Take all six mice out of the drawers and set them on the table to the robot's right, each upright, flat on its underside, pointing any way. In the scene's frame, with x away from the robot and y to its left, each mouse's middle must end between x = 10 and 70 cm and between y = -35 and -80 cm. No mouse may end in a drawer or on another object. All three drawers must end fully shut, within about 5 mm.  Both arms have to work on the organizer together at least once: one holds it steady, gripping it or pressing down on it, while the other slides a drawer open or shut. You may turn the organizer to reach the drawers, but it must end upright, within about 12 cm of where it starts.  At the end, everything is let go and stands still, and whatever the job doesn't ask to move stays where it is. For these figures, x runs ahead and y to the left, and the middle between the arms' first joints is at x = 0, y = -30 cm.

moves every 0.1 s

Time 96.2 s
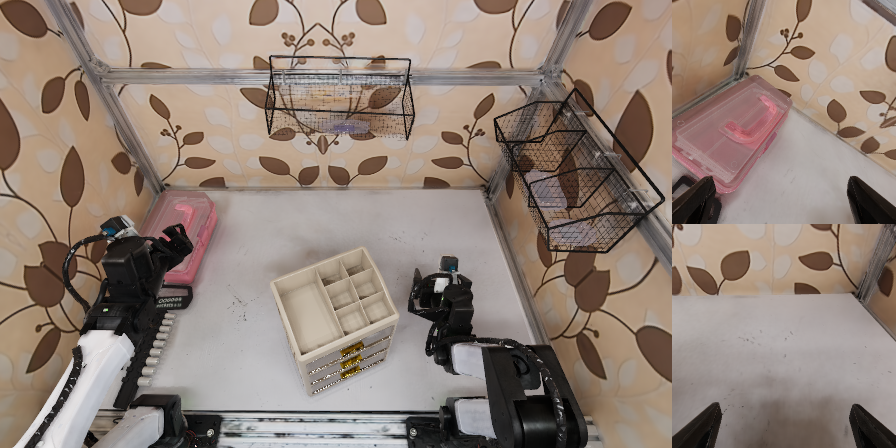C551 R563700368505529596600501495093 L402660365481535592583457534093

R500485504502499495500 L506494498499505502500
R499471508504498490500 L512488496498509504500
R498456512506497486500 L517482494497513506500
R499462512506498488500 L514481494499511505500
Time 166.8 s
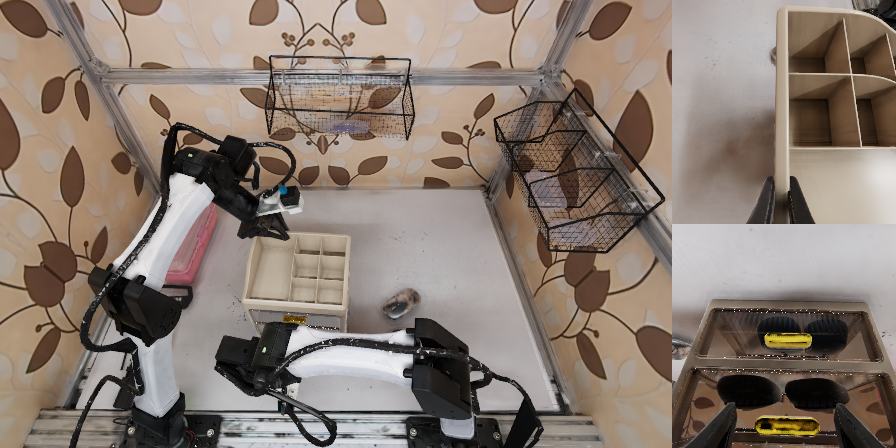C551 R478693320506583556400501508071 L473656363563577495492500400009

hold
hold
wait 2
R500500503500500499494
R500500506500500499494
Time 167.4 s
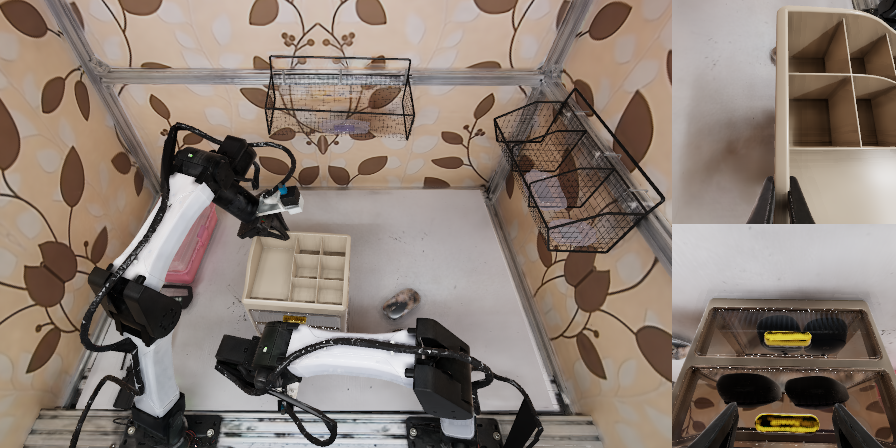C551 R479692320506583556400501509067 L473656363563577495492500400009

R500500506500500500488
R499500504500499500488
R498500501500499500488
R498500499500499500488
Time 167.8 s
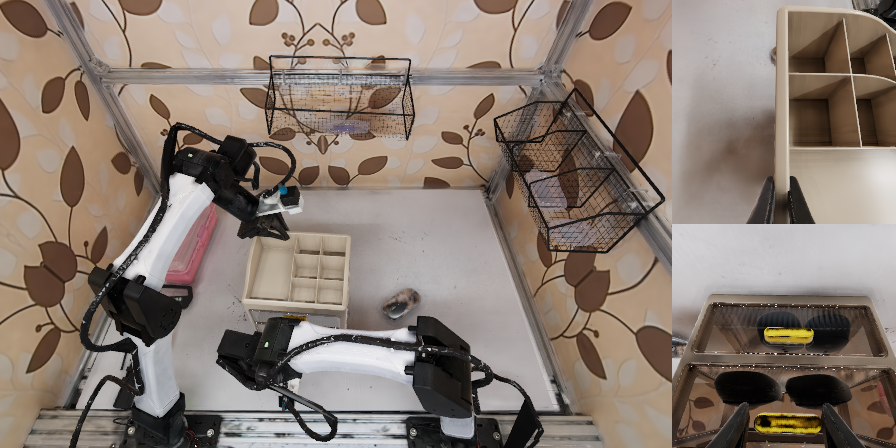C551 R479692322505583556400501508050 L473656363563577495492500400009

R499500499500499500488
R501500499500500499488
R500500499500500499494
R500500499500500499494
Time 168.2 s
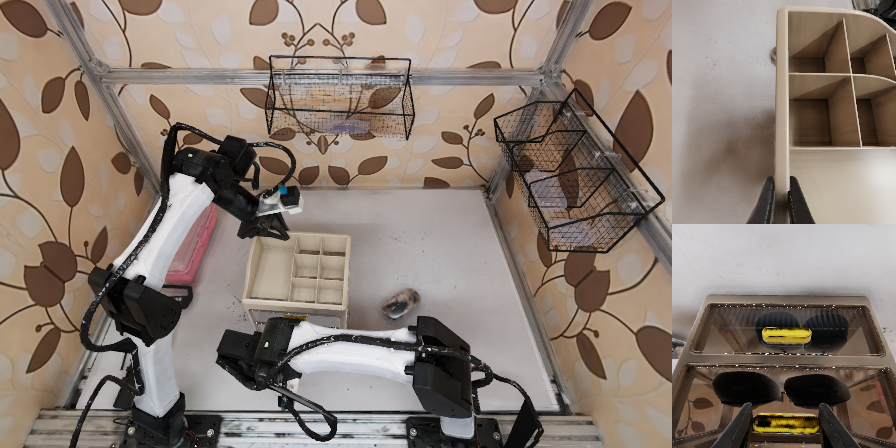C551 R478692322505583556400500508048 L473656363563577495492500400009

R500500491500500499494
R499500484500500499504
R499500470
R498500459
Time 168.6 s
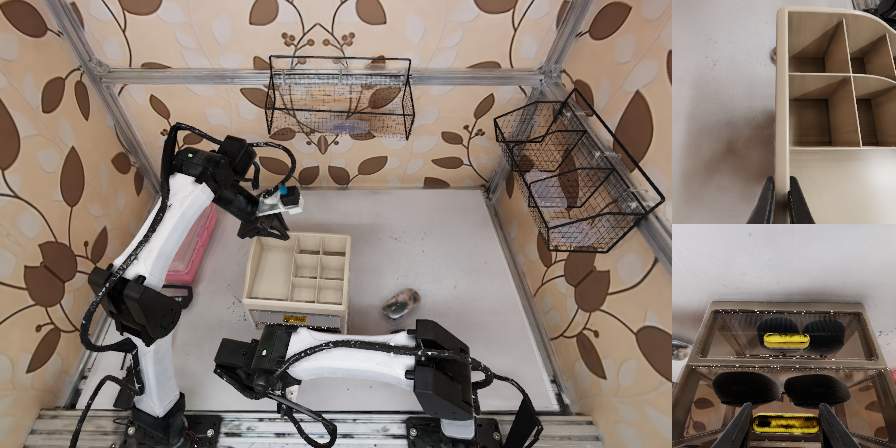C551 R478692319505583556400500508048 L473656363563577495492500400009

R498500466
R498500465
R497500465
R497500467
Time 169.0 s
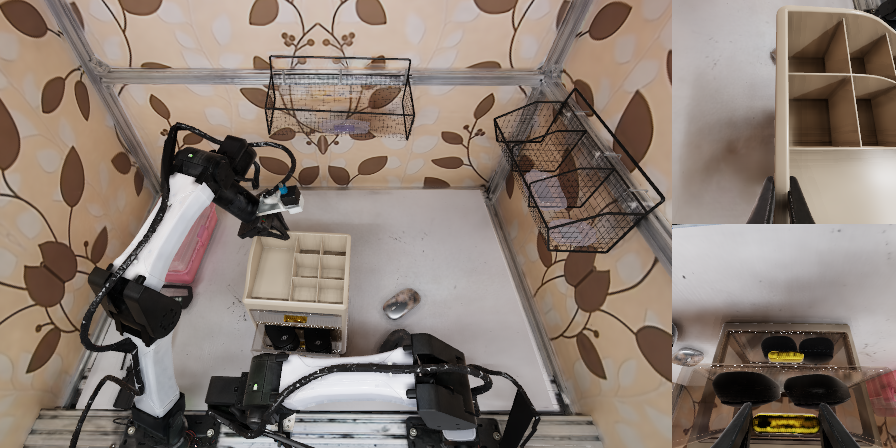C551 R478692306505583556400500508048 L473656363563577495493499400009

R496500468
R497500472
R497500475
R497500478
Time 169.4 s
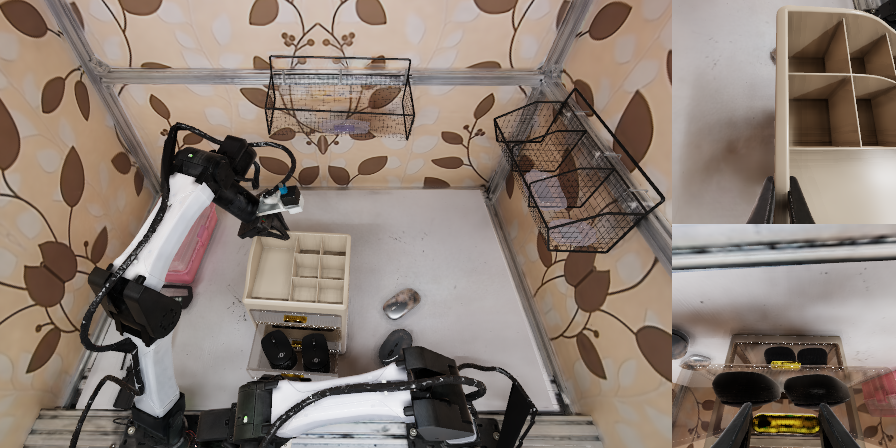C551 R477692298505583556400500508048 L473656363563577495493500400009

R498500485
R498500488
R498500489
R498500488
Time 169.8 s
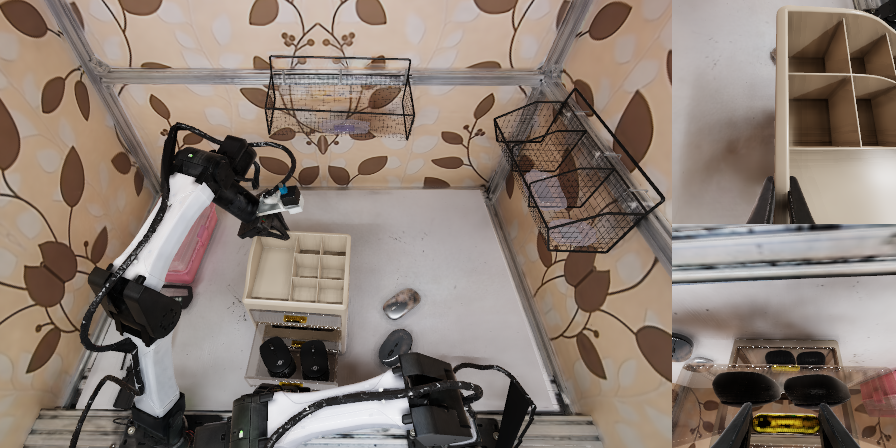C551 R477692294505583556400500508048 L473656363563577495493500400009

R498500488
R498500489
R498500489
R498500491
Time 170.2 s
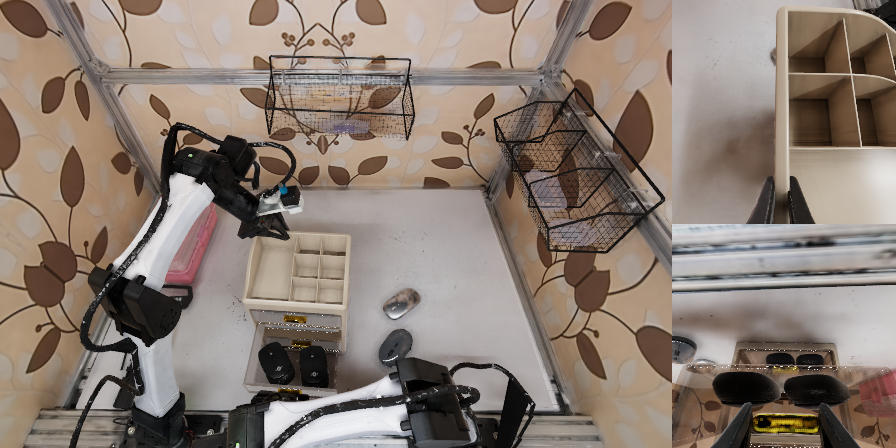C551 R476692291505583556400500508048 L473656363563577495492500400009

R498500494
R499500495
R499500495
R499500495
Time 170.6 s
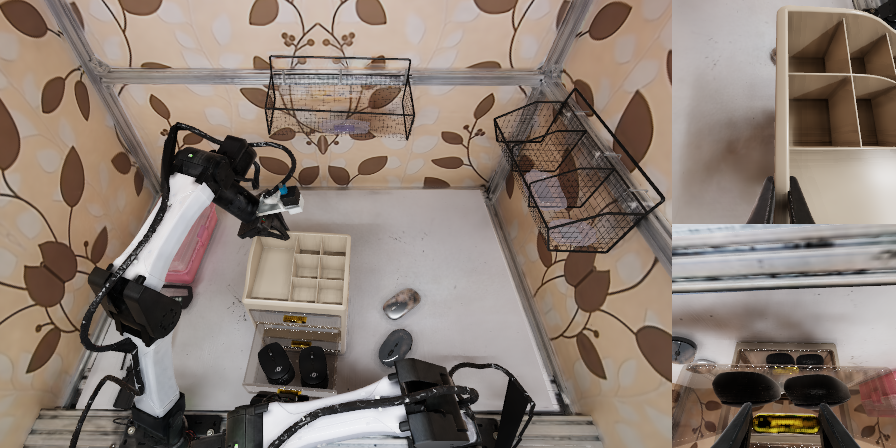C551 R476692291505583556400500508048 L473656363563577495492500400009

R499500495
R500500495
R501500496
R501500496
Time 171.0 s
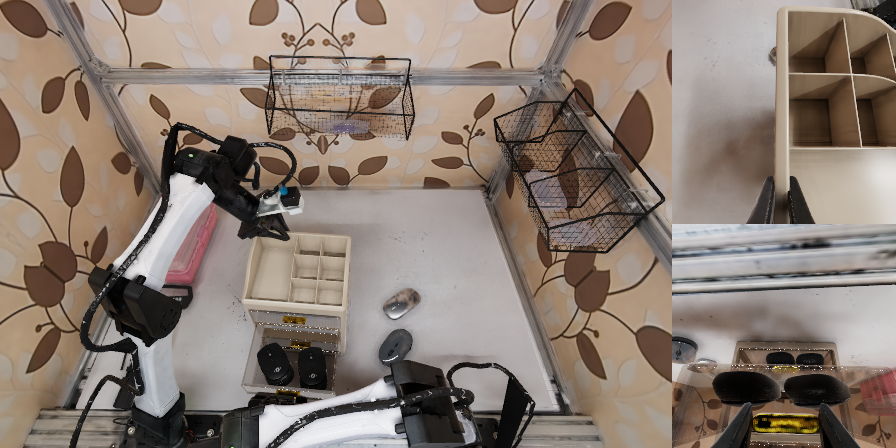C551 R476692290506582557400501509048 L473656363563577494491500400009

R502500497
R502500497
R502500497
R502500497
R501500498
R501500498
R501500498
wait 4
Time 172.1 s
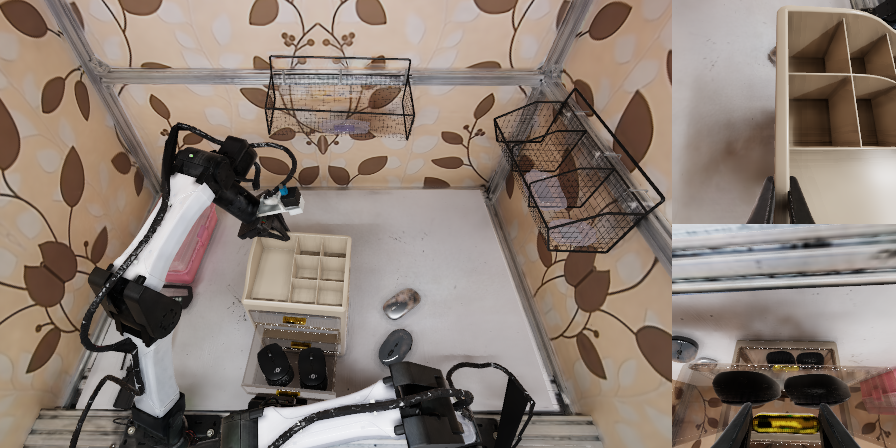C551 R476692290506582557400501509048 L473656363563577494491500400009

hold
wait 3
R501500499500499500514
R501500499500499500514
R500500500500500500510
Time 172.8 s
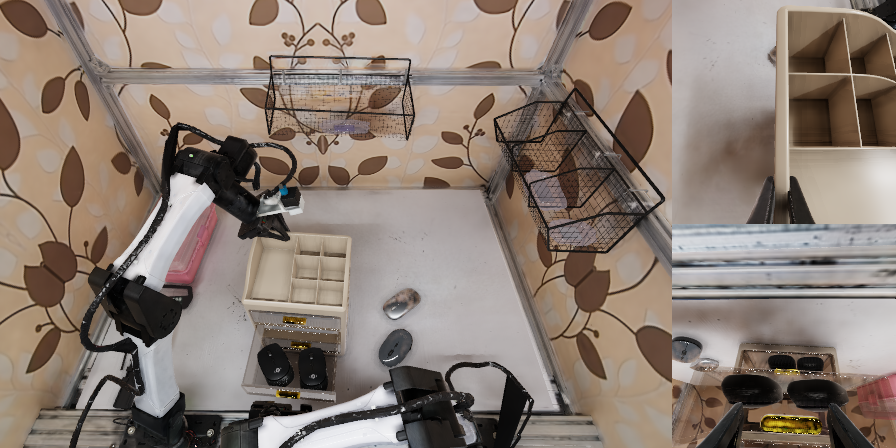C551 R477692286506582556400503506061 L473656363563577494491500400009

R497500509501502502500
R496499513501503503500
R496499511501502503500
R495485503501501503500
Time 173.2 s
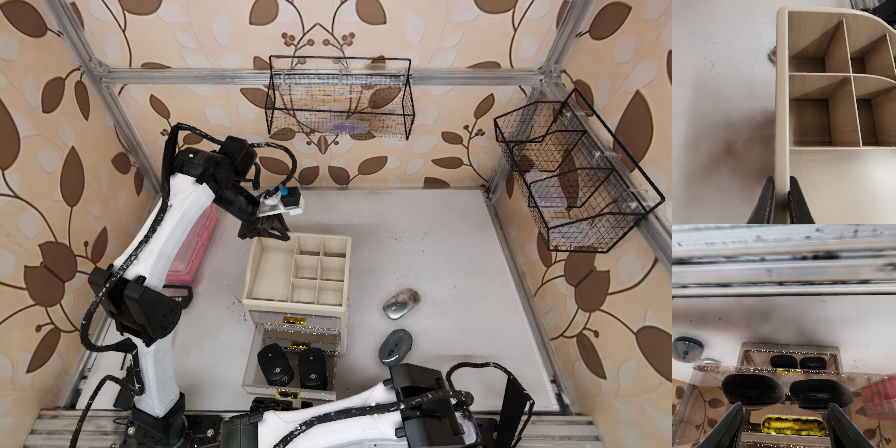C551 R477692288508583556400503509061 L473656363563577494491500400009

R495470495
R498463499497497502500
R506466508492495499500
R516481516487492496500
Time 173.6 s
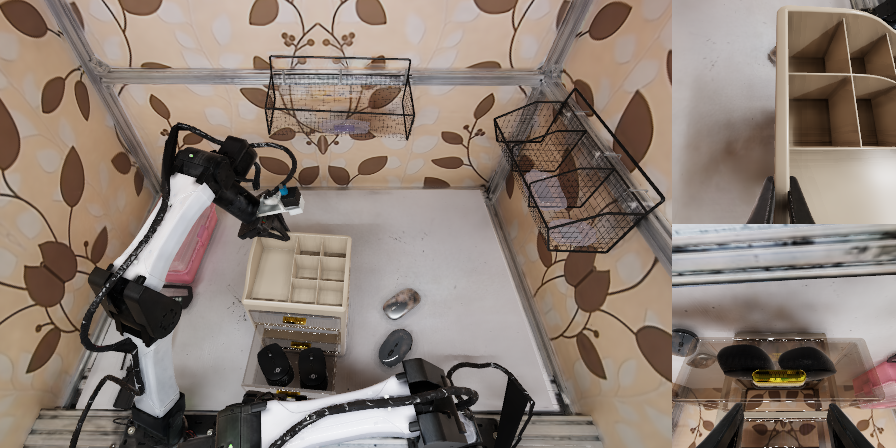C551 R475682289503585552400499507061 L473656363563577494491500400009

R518486521482490497500
R518492521479488499500
R515500517477486499500
R511506512477485500500
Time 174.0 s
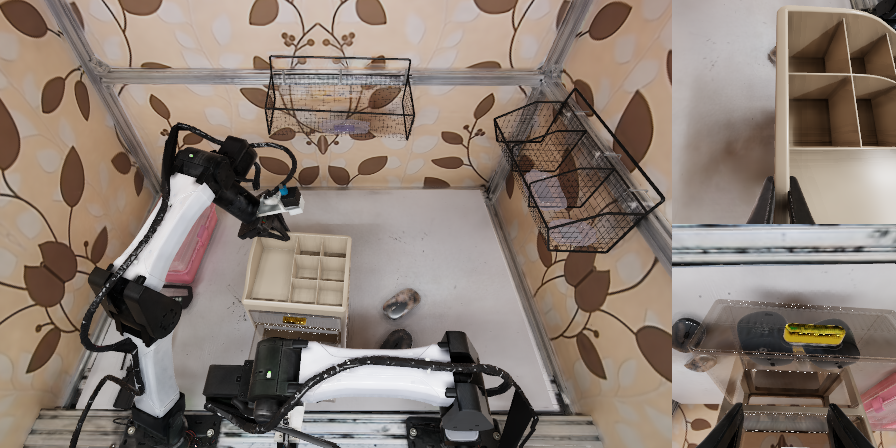C551 R482678299501593536400500502061 L473656363563577494491500400009

R507508507479485500500
R504508503482486501500
R500506497487488502500
R500505497489490502506
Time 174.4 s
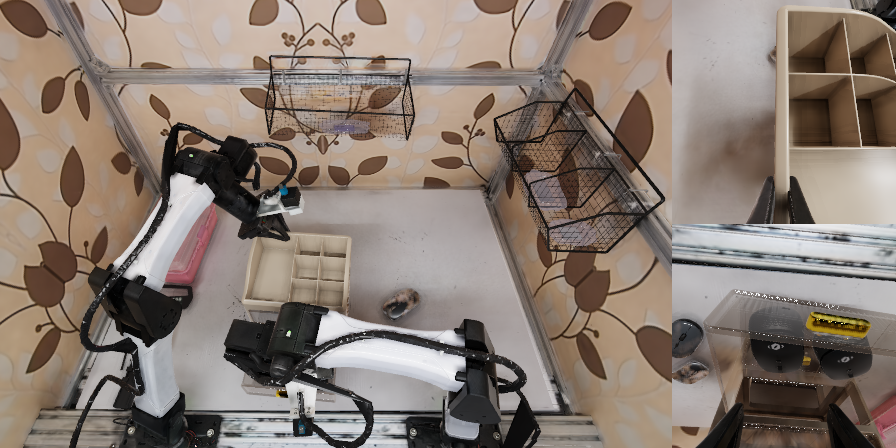C551 R485679303499597523400501494061 L473656363563577494491500400009

R501504498490492502506
R502504501490493502500
R503503502490494502500
R503503501491493502500
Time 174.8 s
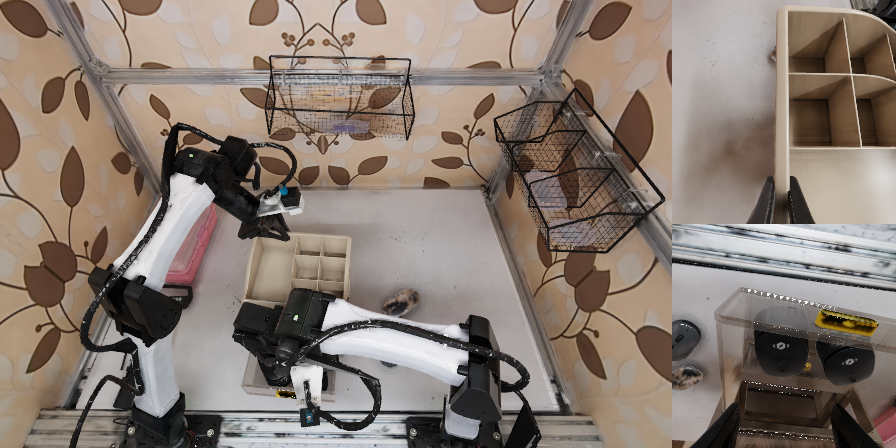C551 R486679305497599514401499489066 L473656363563577494491499400009

R503503500491493502500
R502503498493495502500
R500502496494496502500
R499502495496497501500
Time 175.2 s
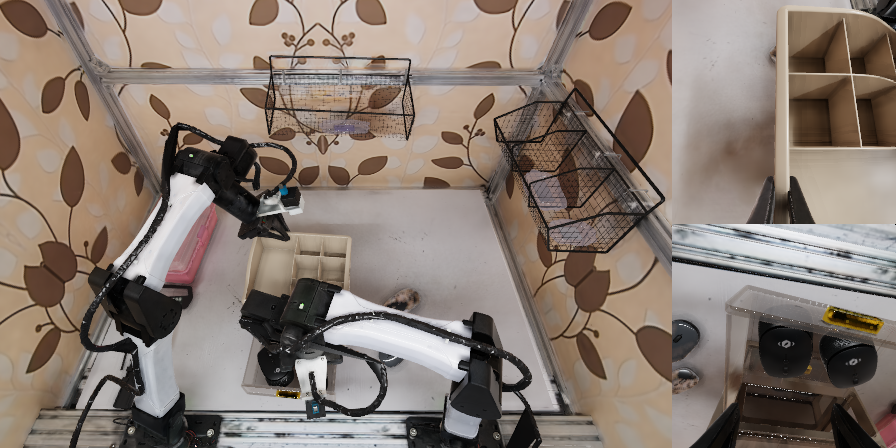C551 R487680306497600509401498486066 L473656363563577494491499400009

R498502495497498501500
R499502496498498501500
R499502496
R499502497
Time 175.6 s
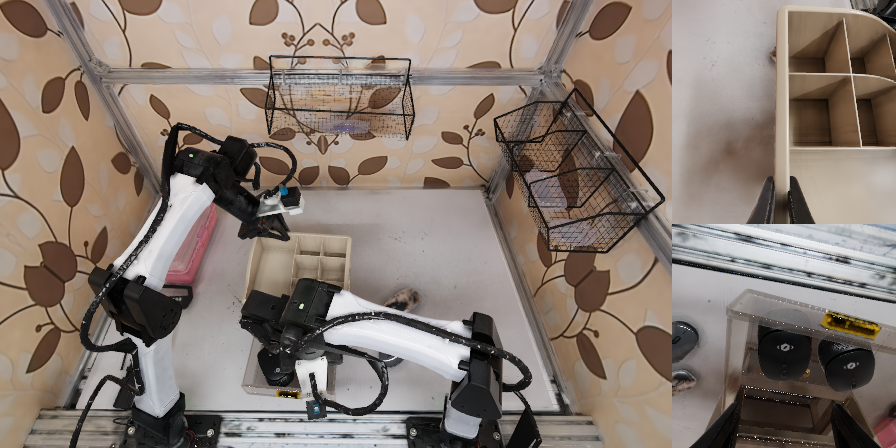C551 R487680305496600507401497484066 L473656363563577494491499400009

R499501498
hold
hold
hold
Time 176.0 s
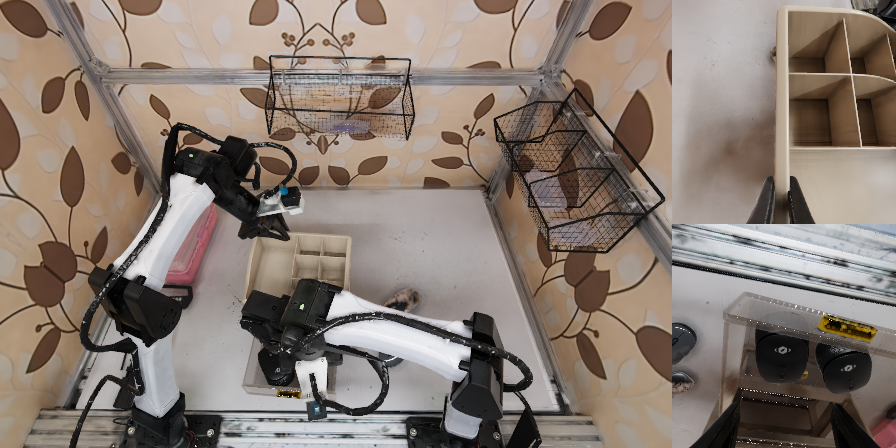C551 R487680305495600506401496483066 L473656363563577494492499400009

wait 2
R500512503499502496500
R501523506497504492500
R501532506496504488500
R499538505496504486500
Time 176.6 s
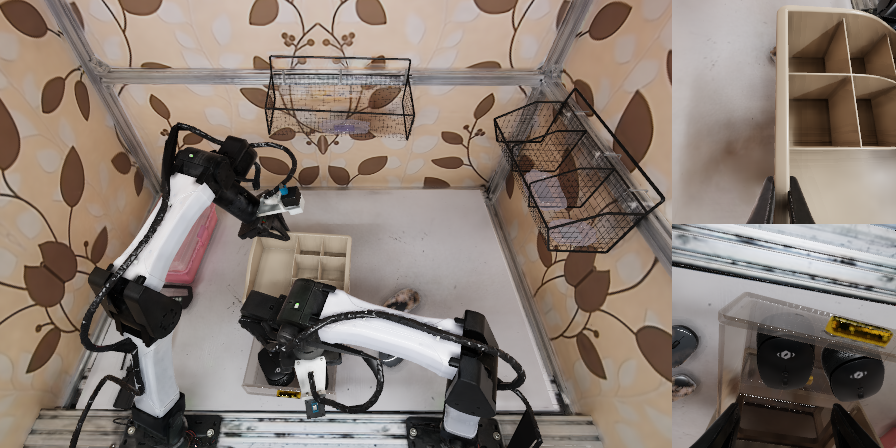C551 R487683306499600505401500485066 L473656363563577494492499400009

R499538502496503486500
R500534501496502487500
R500531501497502488500
R501530501497502488500
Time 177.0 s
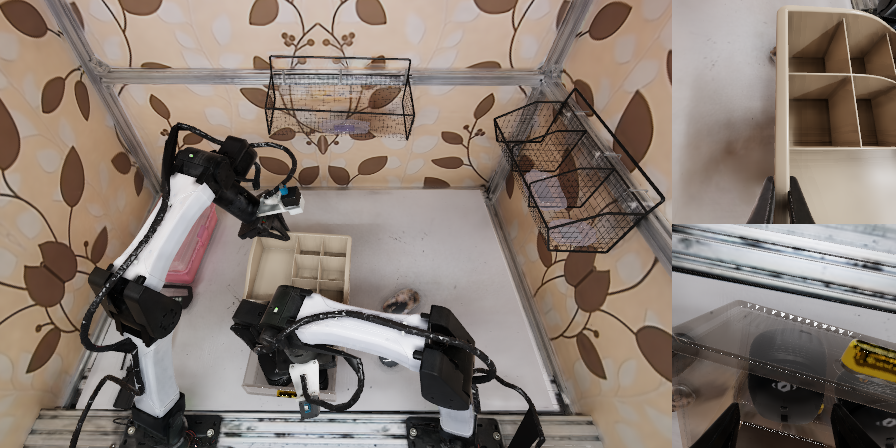C551 R487693306512599501402512485066 L473656363563577494492499400009

R499525501497502498500
R497519501496502508500
R497512501497502509500
R494502502499501508500
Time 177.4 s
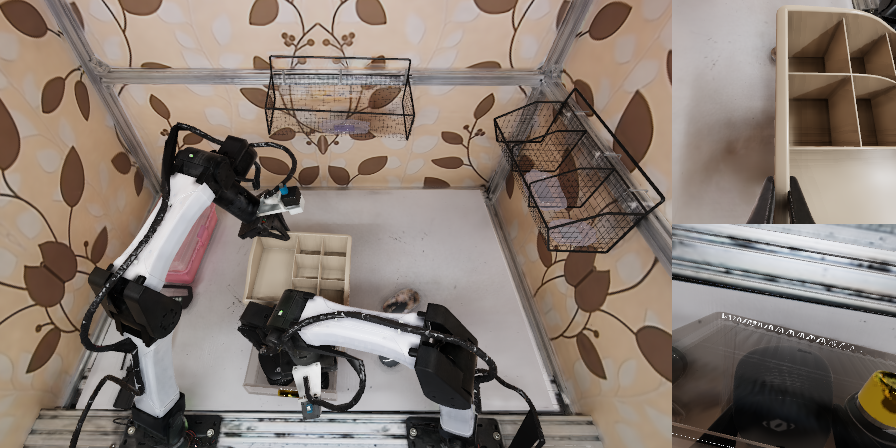C551 R487699306508600498401508486066 L473656363563577495492499400009

R495502501499500503494
R497502500499500501494
R498502500499500500488
R500502500499500499488
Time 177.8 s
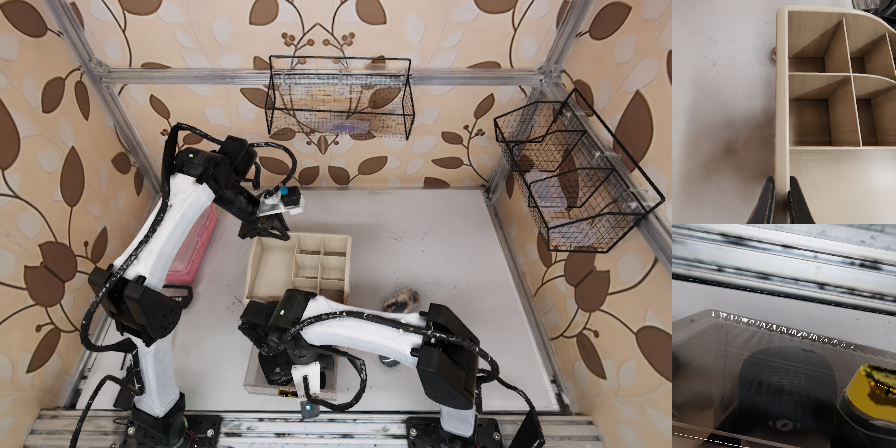C551 R486699306506600498401505486060 L473656363563577495492499400009

R500502500499500499488
R500502500499500499494
R500502500500500499494
R500492500501500503494
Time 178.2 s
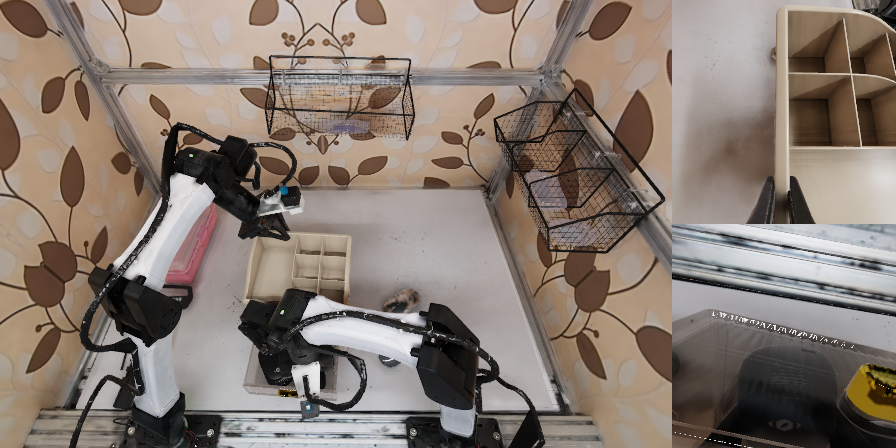C551 R486699306506600498401505486059 L473656363563577495492499400009

R500483500502500506504
R500464500504500513500
R500445500507500519500
R500435498506500516500
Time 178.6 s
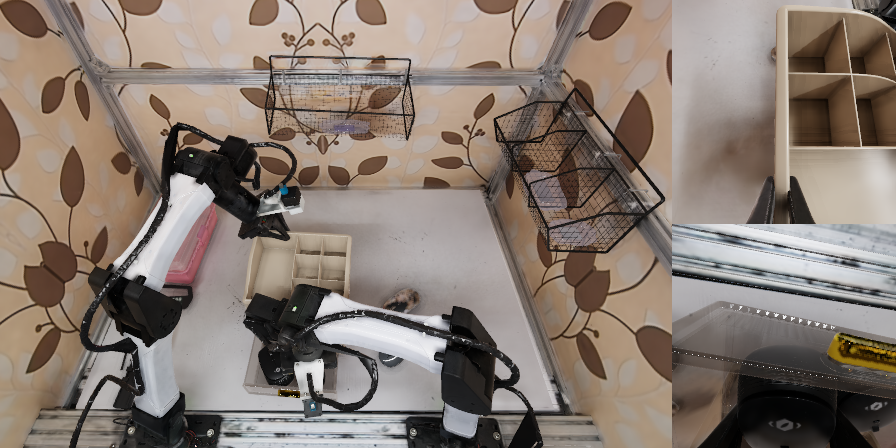C551 R486690306494600501401495486059 L473656363563577495492499400009

R499434496504500511500
R498456496501500504500
R503479495
R508497495499501496500
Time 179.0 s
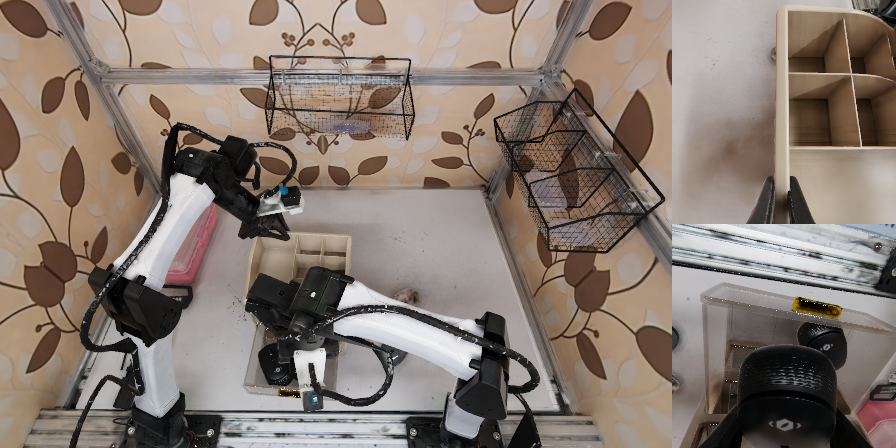C551 R484676307485599504402486486059 L473656363563577495492499400009

R505501496500501496500
R502500497
hold
hold
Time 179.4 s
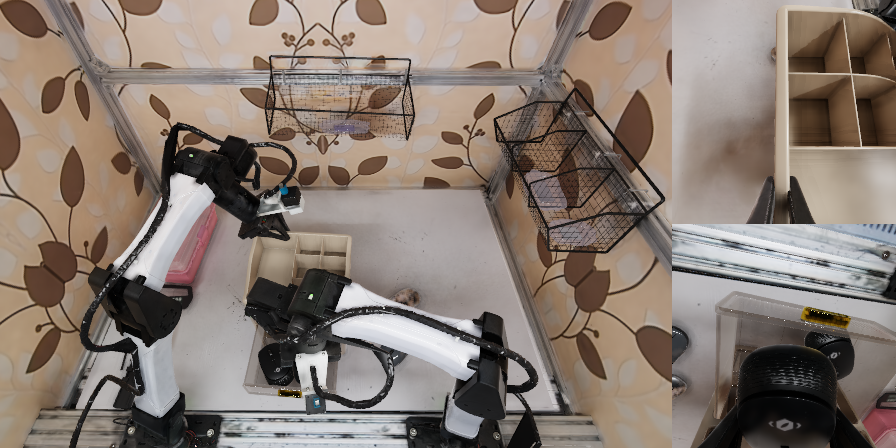C551 R486676305489599502402489485059 L473656363563577495492499400009

R498498502
R499498503
R499499502
hold
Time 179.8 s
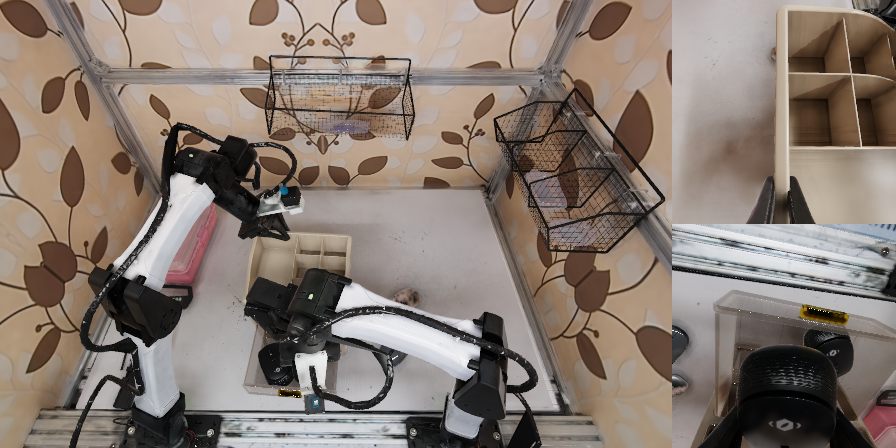C551 R485676305488599503402489486059 L473656363563577495492499400009

hold
hold
hold
hold
R514501500500502501500
